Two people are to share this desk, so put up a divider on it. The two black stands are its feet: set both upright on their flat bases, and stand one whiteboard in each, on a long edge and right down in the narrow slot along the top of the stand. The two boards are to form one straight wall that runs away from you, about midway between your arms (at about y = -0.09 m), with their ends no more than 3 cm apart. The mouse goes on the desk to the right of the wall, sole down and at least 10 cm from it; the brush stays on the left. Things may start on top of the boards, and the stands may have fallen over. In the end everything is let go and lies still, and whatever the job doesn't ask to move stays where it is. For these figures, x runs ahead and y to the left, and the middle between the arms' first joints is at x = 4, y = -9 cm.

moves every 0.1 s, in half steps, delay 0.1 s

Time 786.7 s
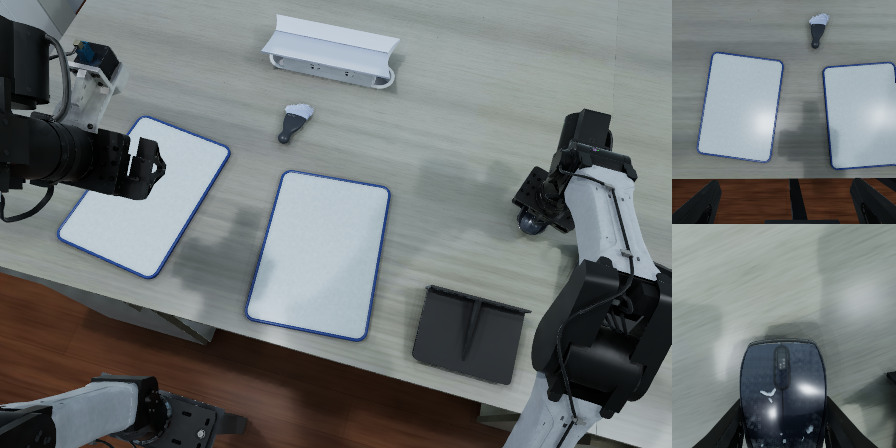C566 R592696340516596522580501441054 L436629326512589545597500474095

R496540501
R496534499
R496528499
R496522499499496502530
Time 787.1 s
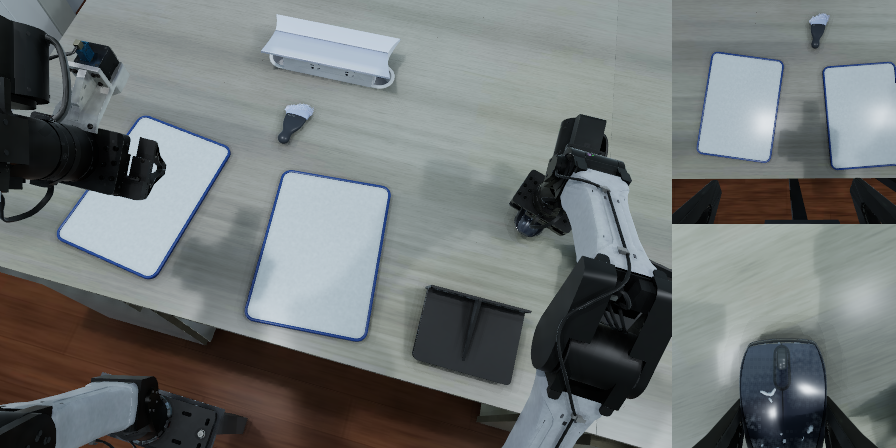C566 R592698340516596523580501441054 L436629326512589545597500474095

R496520499499496502530
R495520497499496502520
R495520495
R491492490
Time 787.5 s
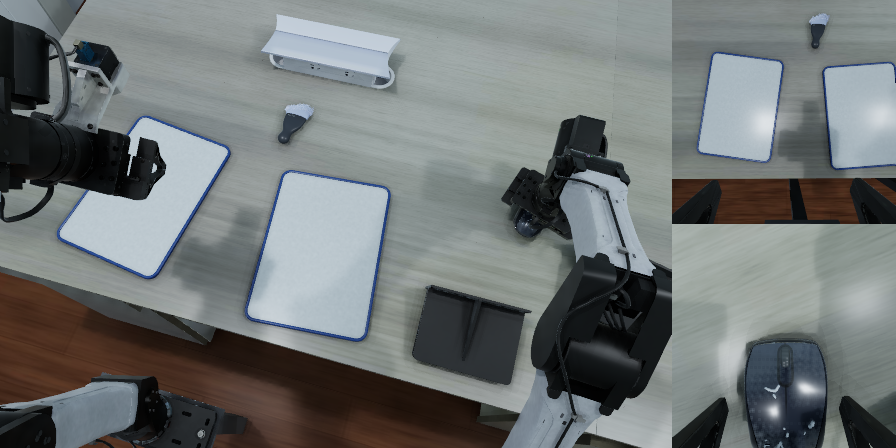C566 R592700340515596524581501442082 L436629326512589545597500474095

R490462486
R490432484
R489408482
R486386479505492497500
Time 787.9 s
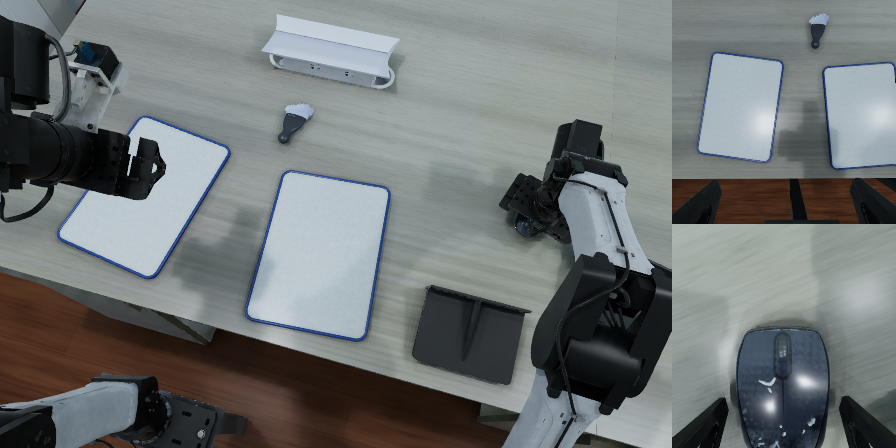C566 R591700337513597518581500442082 L436629326512589545597500474095

R484370479511482493500
R480386472513468493494
R476418463510456491494
R472452456506448492491
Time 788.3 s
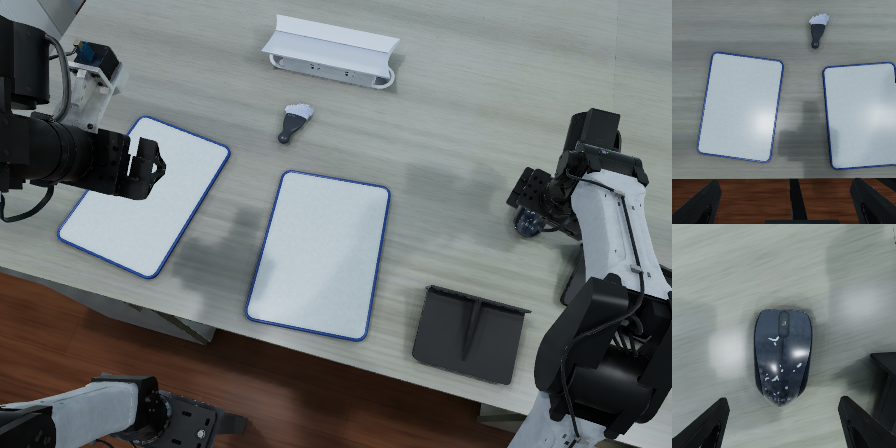C566 R589687333513596524588500452077 L436629326512589545597500474095

R475464461508444492494
R479460468512444491492
R481450474518442489494
R486444477520442489492
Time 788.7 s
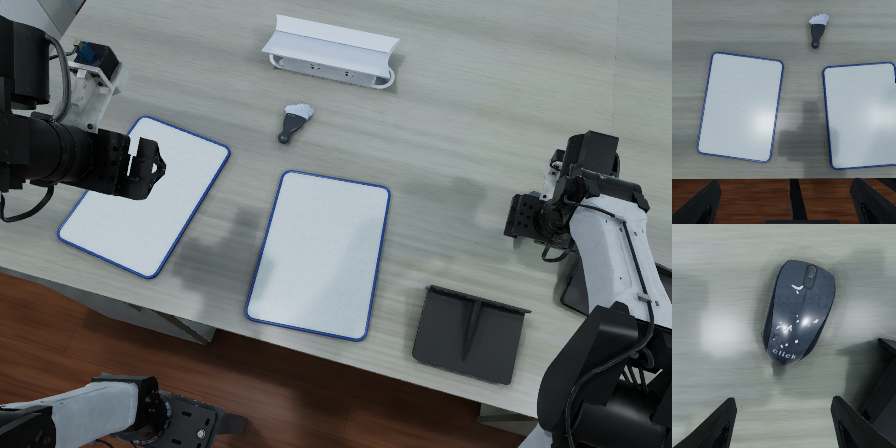C566 R584688326508597524597498474068 L436629326512589545597500474095

R486444477520442489495
R484448477518442489494
R483454473516442490500
R480456470516442490494
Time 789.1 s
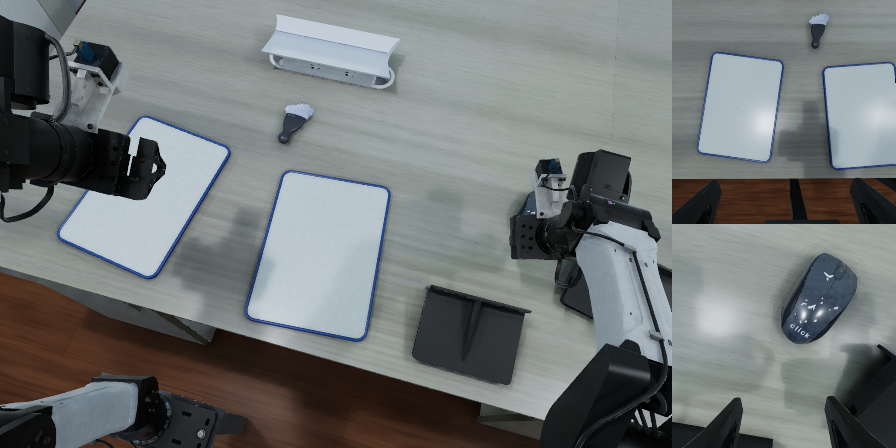C566 R581685320503595531600495505059 L436629326512589545597500474095

R479456468516442492500
R479456466516442492494
R479456468516442492500
R477460467514442492495
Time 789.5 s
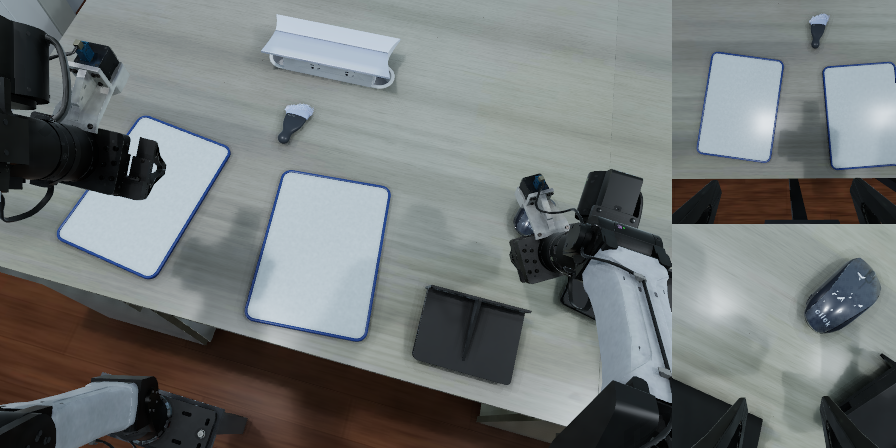C566 R579682314497594535595491531052 L436629326512589545597500474095

R475462465514440492500
R471464460513440493500
R470466454511440493500
R469466452511440493495
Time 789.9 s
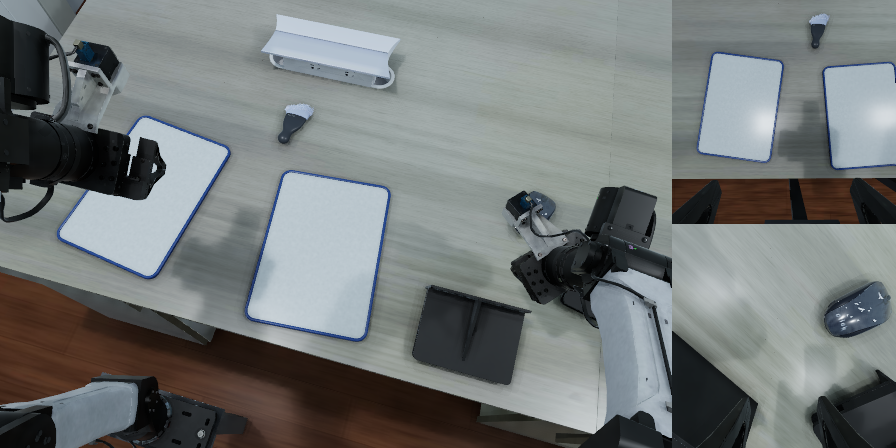C566 R577680309491592537582486556050 L436629326512589545597500474095

R469468452509442494495
R466470449509442496495
R466470449507442496500
R466472447507442496500
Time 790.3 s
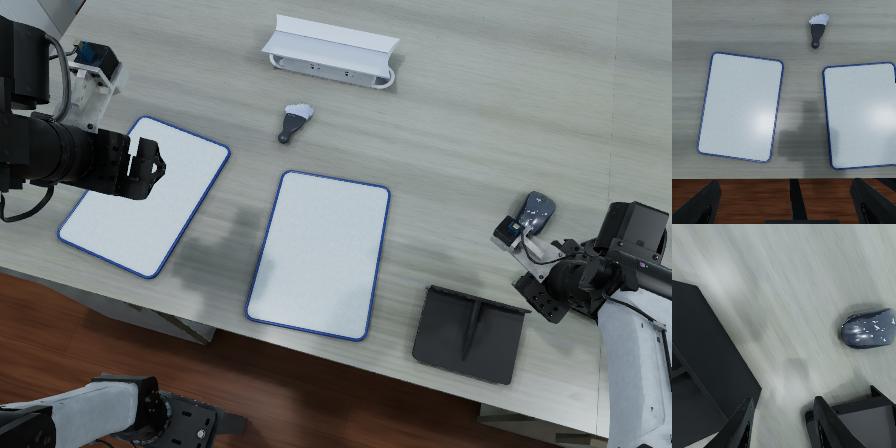C566 R574678303484592537563481575043 L436629326512589545597500474095

R467472451507446496500
R470476456506456499500
R471478460504464501500
R474480463504470501500
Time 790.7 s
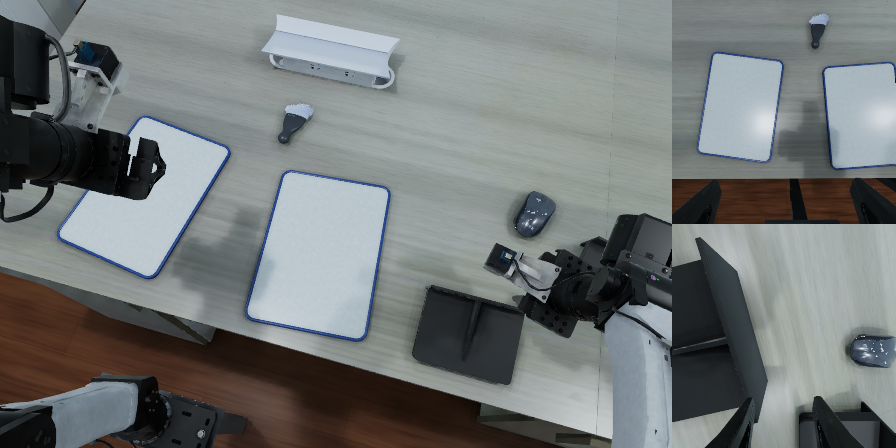C566 R572676299480591535544476587043 L436629326512589545597500474095

R475480465502472501500
R477478467502476501500
R477478469502476501500
R479478468502478501500
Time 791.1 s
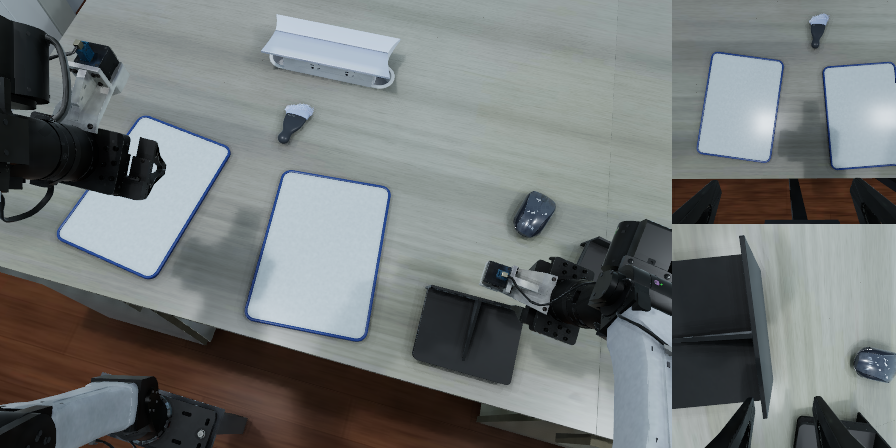C566 R570676296477591533532475591043 L436629326512589545597500474095

R480478472503482503500
R481480476503488503500
R482480480501494506500
R483482484501498506500
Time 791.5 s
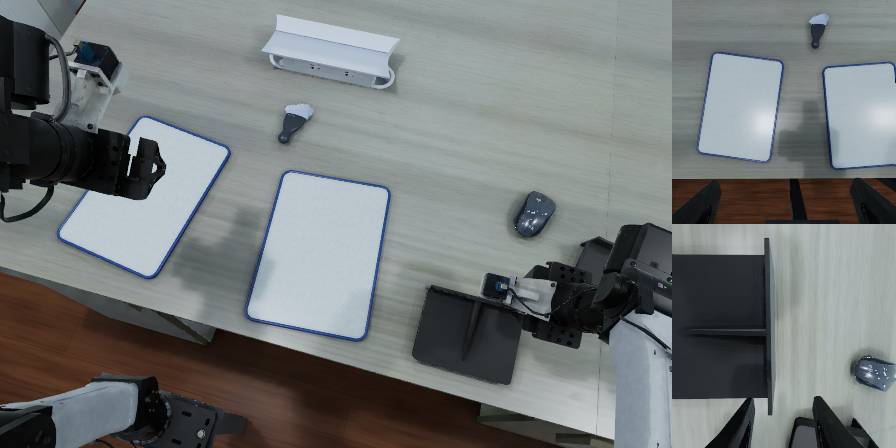C566 R570676294475591532524474593043 L436629326512589545597500474095

R485482483501500506500
R486482485
R488484486
R491492490
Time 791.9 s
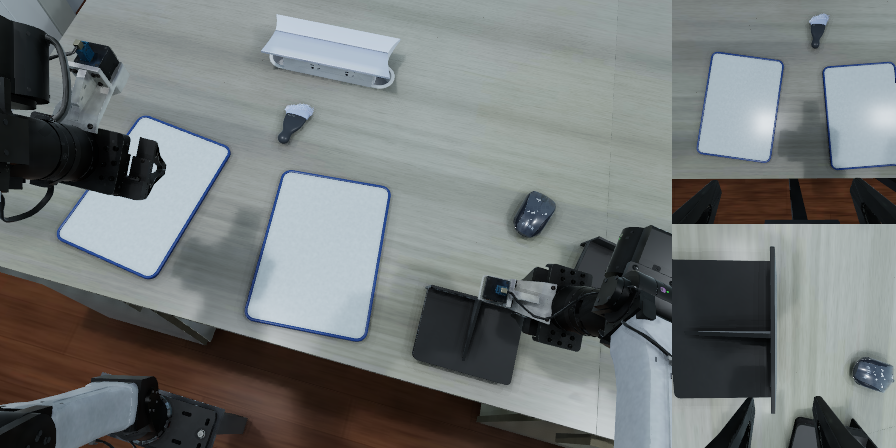C566 R568673293474591533524473593043 L436629326512589545597500474095

R495500495
R500502498
hold
hold
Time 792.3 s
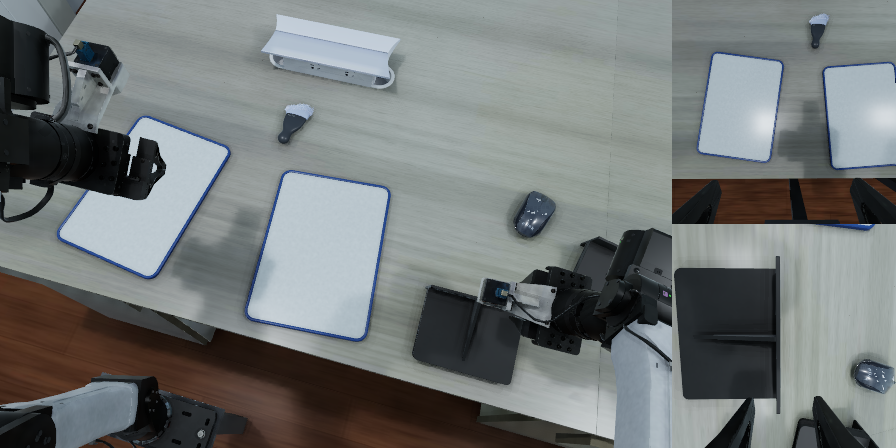C566 R568673292473591533525474593043 L436629326512589545597500474095

hold
R493520504
R486540508
R481554513500500500494
R481554523503500497494
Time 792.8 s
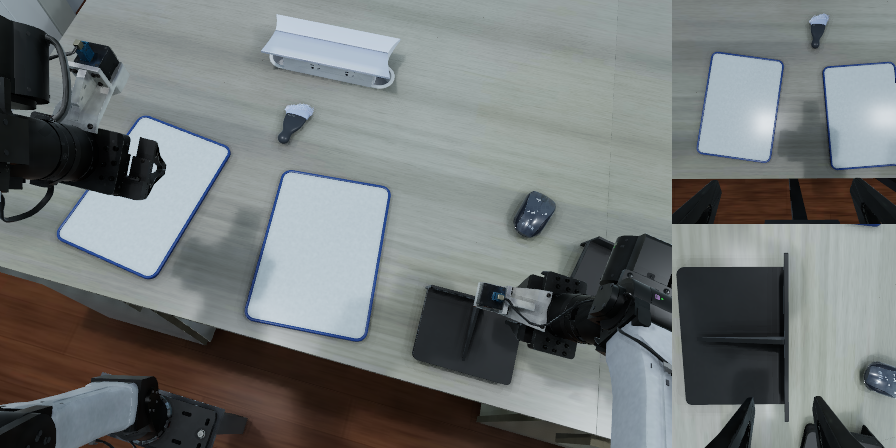C566 R566678291472591531525476594041 L436629326512589545597500474095

R488548532505500497491
R492546533505502497494
R496544534503502497492
R494542533503502497495
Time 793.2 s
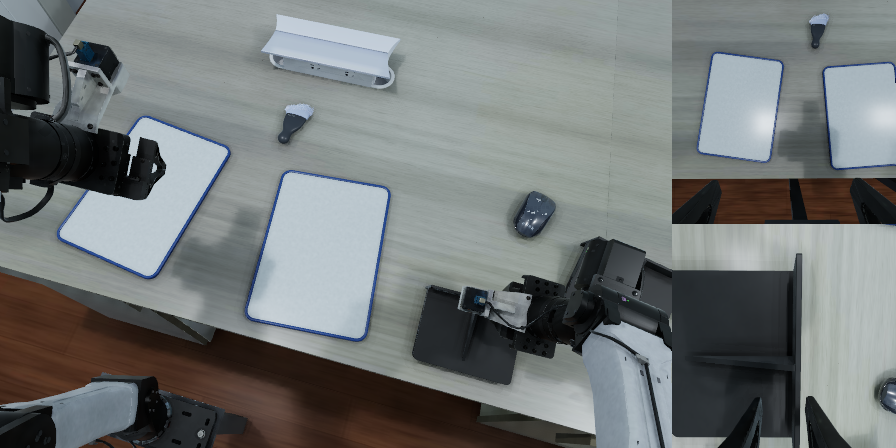C566 R563685293471590531525475594030 L436629326512589545597500474095

R497528528
R499518521
R504508515503502495500
R503508512
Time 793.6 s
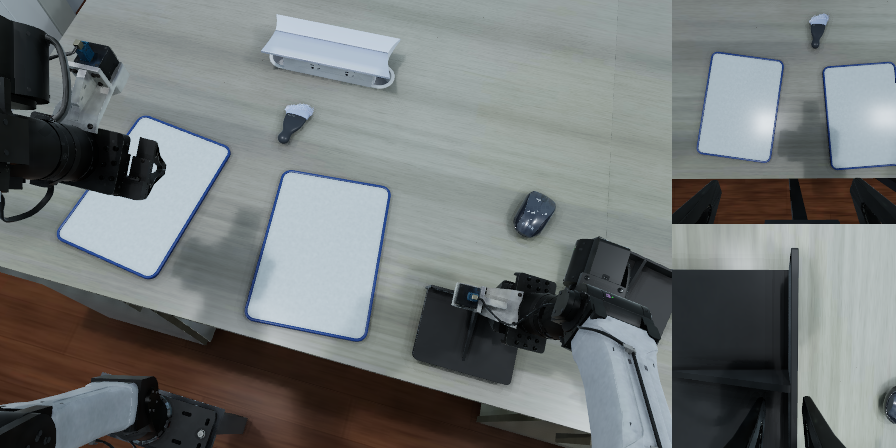C566 R562688295471590533525474593028 L436629326512589545597500474095

R502508508499502496471
R500508506499502496471
R501508506499502496489
R500510502
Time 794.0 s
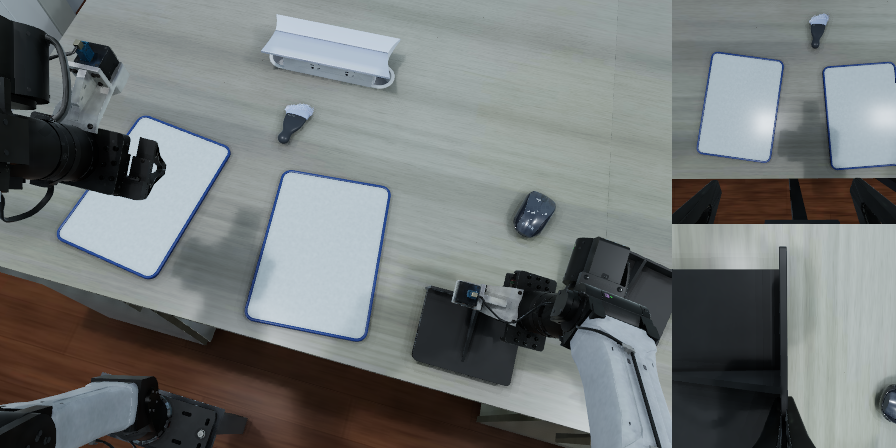C566 R562688296472590533526474593004 L436629326512589545597500474095

R500508500
R500508500
R500488500
R500466500
R500440502
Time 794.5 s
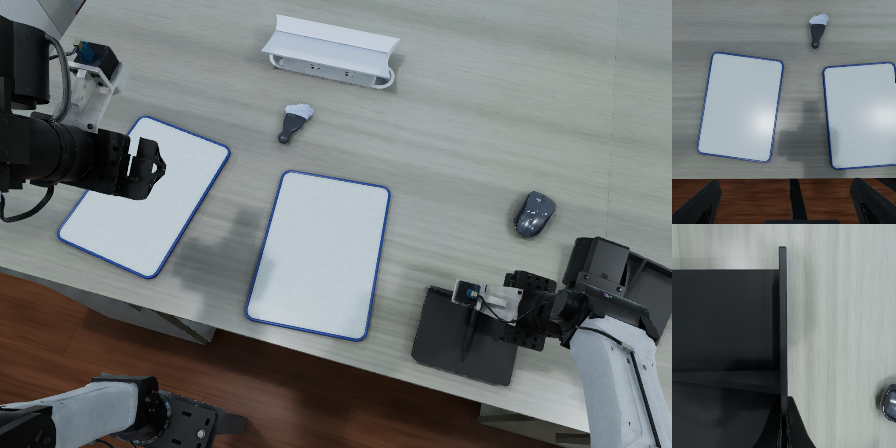C566 R562688295472590533526475593004 L436629326512589545597500474095

R501414504
R501424506
R500446502
R497472497
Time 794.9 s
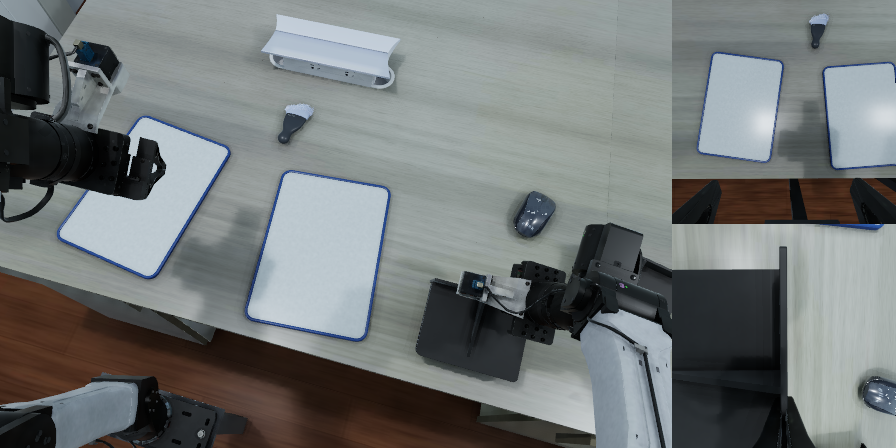C566 R563679296473591533526474593004 L436629326512589545597500474095

R498482499
R501480504
R501480506
R502480508
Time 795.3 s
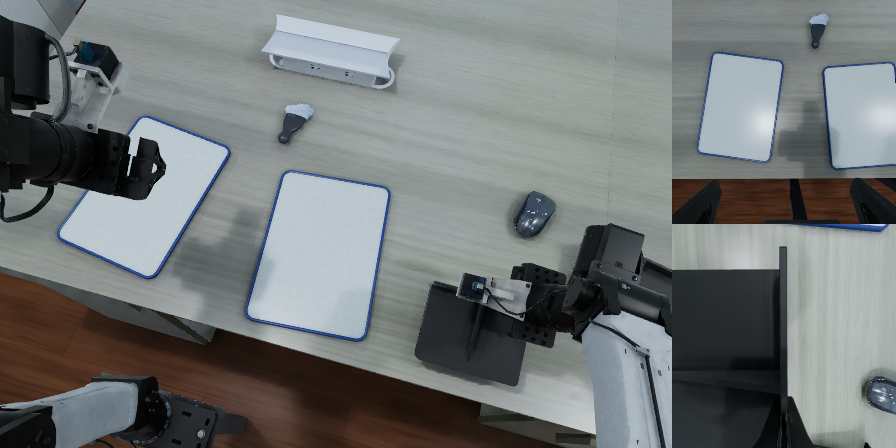C566 R562679295473591531526476594004 L436629326512589545597500474095

R502482508
R501488506
R500494502
hold
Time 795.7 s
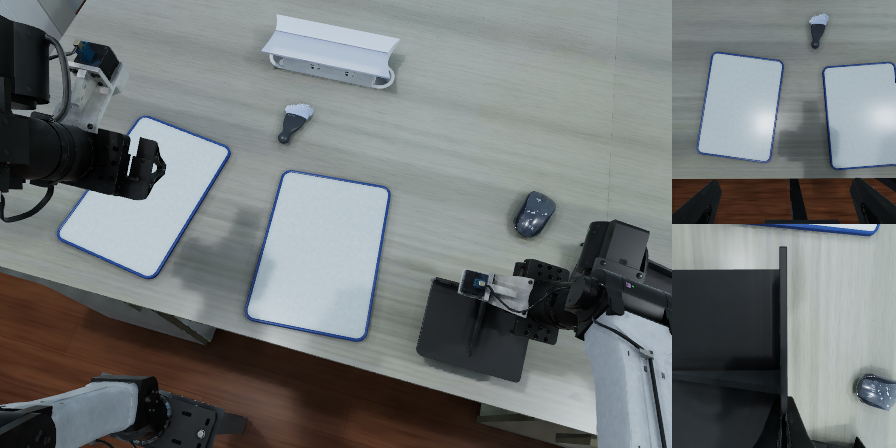C566 R563677296473591533526474593004 L436629326512589545597500474095

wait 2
R492490517499506511496 L518516489499512502494
R486480533497512519496 L538532478496522507494
R480470551497518530496 L556548467494532510488
R471474557493522539496 L561548464495538514491
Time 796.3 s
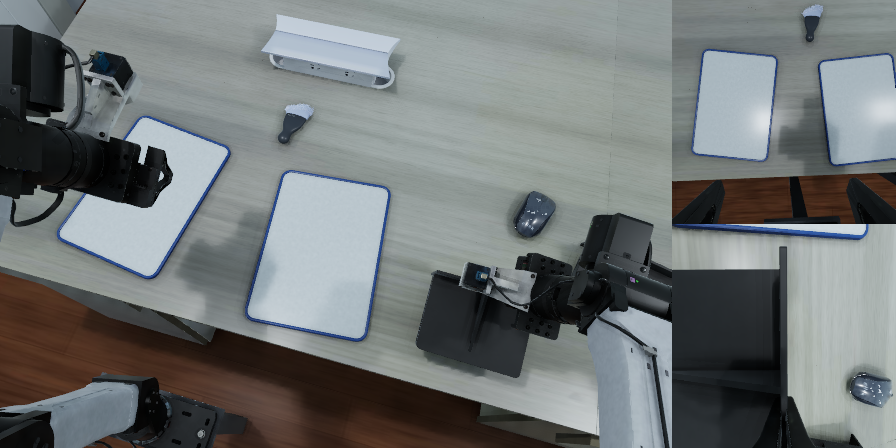C566 R562673300472589535530473592004 L442634323514590540594500466086

R470486545491520537496 L544536472499532511495
R466486544490520540496 L543536476499532513491
R464482546490522542496 L547540475499532513491
R468484543492520539496 L542538477499530513495
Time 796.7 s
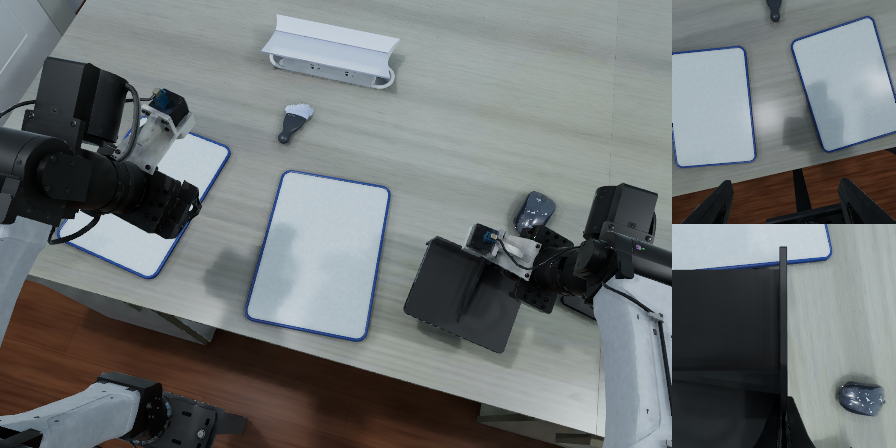C566 R560669308463585536542481589004 L450641317516593534586504449073

R468484545492520541496 L545540474499532513491
R467484548491522544496 L547542473499532513491
R470488545492520539496 L541538475501530510495
R467488550490520542496 L546540472499532511492
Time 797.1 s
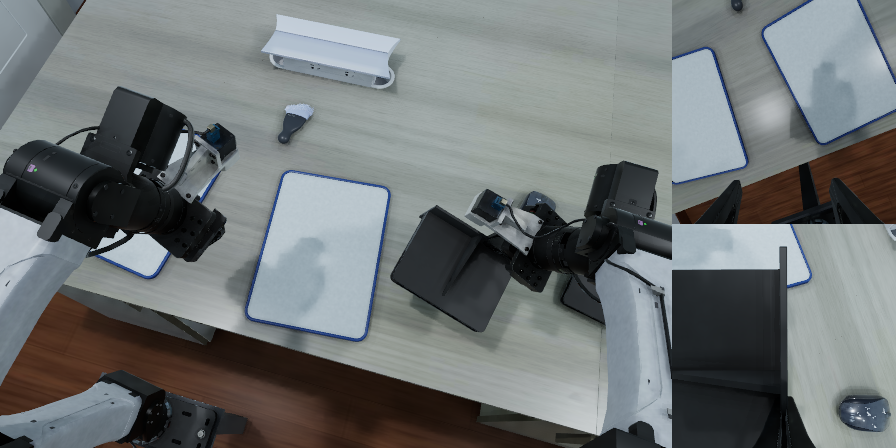C566 R557665315454580539553490584004 L459649312517595528575506434065

R466486554491522544496 L549542473499532511492
R470488551492520539496 L542536477501528510500
R469490557490522542496 L543540476499530511494
R467488566489524546496 L542542477497530511494
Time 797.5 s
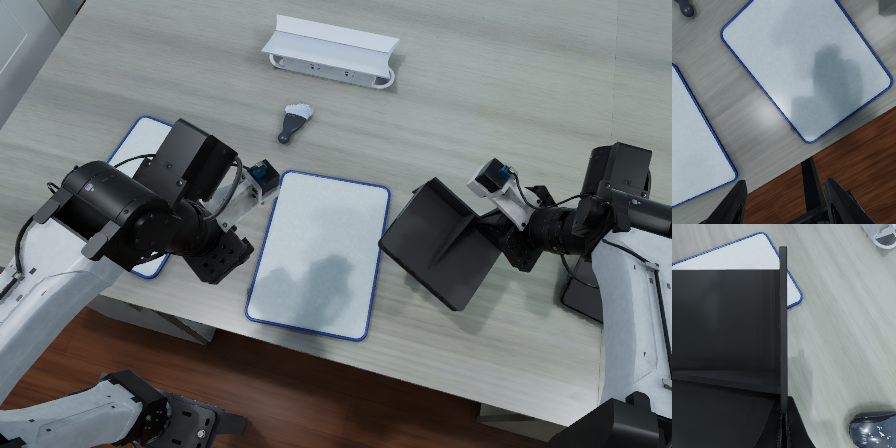C566 R553663321447575540562502578004 L467655307518595524562508422055

R466488577488528551496 L547550475495532514492
R465490581487530553496 L553554472493534514494
R468494576486528551496 L554556470493536514490
R469496574488526549496 L556558469495538514493
